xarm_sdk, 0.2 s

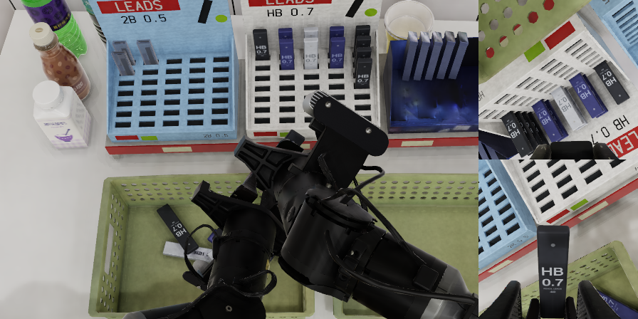R 309 34 249, 66 19 -73, -29 -83 -47, 25. L 312 76 175, 88 -4 -46, 29 83 48, 19. Camera -3 -3 879, 44 14 -89, 10 -99 -10
right.set_servo_cartesian([308.9, 33.8, 249.1, -147.0, -29.8, -36.9])
right.set_gripper_position(215)
left.set_servo_cartesian([311.5, 75.6, 175.4, 133.8, 47.8, 123.1])
left.set_gripper_position(163)

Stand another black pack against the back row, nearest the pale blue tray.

right.set_servo_cartesian([308.7, 35.0, 249.5, -146.8, -29.7, -36.7])
right.set_gripper_position(212)
left.set_servo_cartesian([310.2, 76.3, 176.1, 133.1, 47.8, 122.6])
left.set_gripper_position(106)
